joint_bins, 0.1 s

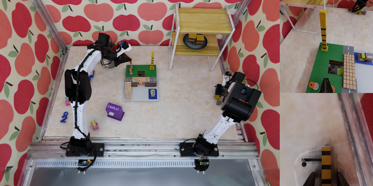R joints -32 107 56 -11 -10 -16, 361 -500 18, 47 -11 -88, -24 -97 -1, 33. L joints -11 129 113 -43 54 53, 492 71 174, 14 -85 -50, -99 -16 0, 0. Camera -177 -2 968, 48 1 -87, 0 -100 -1

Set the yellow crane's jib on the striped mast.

128 128 128 128 128 128 82 128 128 128 128 128 128 0
